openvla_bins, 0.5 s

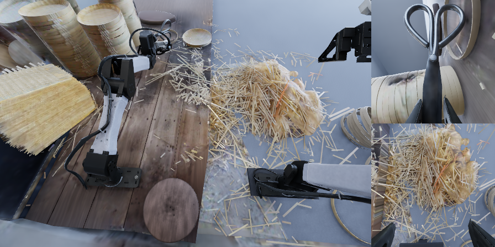R 403 -168 365, 7 -3 100, 100 4 -7, 92. L -202 -489 825, -13 -80 59, -7 60 80, 25. Camera 573, -3 -48 -88

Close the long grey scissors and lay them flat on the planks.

128 128 128 128 128 128 255 129 157 109 94 173 119 0
